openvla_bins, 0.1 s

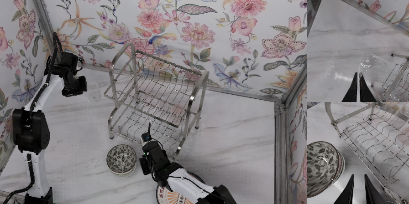R -19 214 1216, -27 -10 96, 92 -31 23, 23. L -315 -47 1341, 11 22 97, 98 -21 -6, 5. Camera 1204, 0 -59 -80

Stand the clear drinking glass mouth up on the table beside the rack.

127 127 133 128 128 128 33 129 127 135 123 124 127 1
